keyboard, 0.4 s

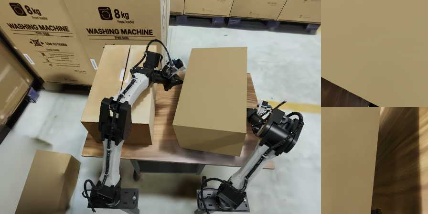R 397 848 547, -51 21 83, 36 93 -1, 0. L 86 690 604, 88 45 16, 18 0 -98, 0. Camera 891, -2 83 55, 100 2 0

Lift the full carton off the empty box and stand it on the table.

R> f1 s3 k2 q1 L> a3 f3 w10 q1 j1
